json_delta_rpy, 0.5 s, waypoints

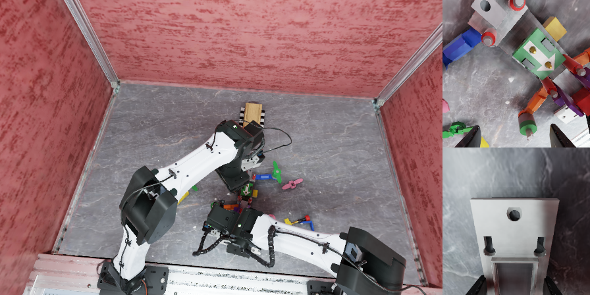R 129 -2 16, 1 1 -100, 98 -18 0, 48. L 286 41 99, -13 -2 -99, -80 -59 11, 61. Camera 25 54 827, 47 3 -88, 8 -100 1

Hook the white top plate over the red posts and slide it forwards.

{"right": {"position": {"x": 11.0, "y": -26.5, "z": 102.6}, "rotation": {"roll": -5.9, "pitch": 1.0, "yaw": -17.1}, "grip": 0.37}, "left": {"position": {"x": -9.2, "y": 66.0, "z": 1.0}, "rotation": {"roll": 8.1, "pitch": 6.7, "yaw": 58.1}, "grip": 0.74}}
